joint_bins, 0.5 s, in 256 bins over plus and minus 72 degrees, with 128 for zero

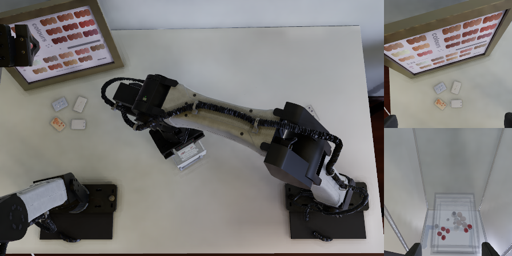R joints 67 124 106 -83 -9 35, 121 41 80, -22 -12 -97, 51 -86 -1, 52. L joints 12 78 97 -84 7 12, 278 350 296, 44 -3 -90, -3 -100 1, 93. Camera 2 0 851, 20 2 -98, -1 -100 -3

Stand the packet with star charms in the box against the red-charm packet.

128 128 128 128 128 128 143 128 128 128 128 128 128 254
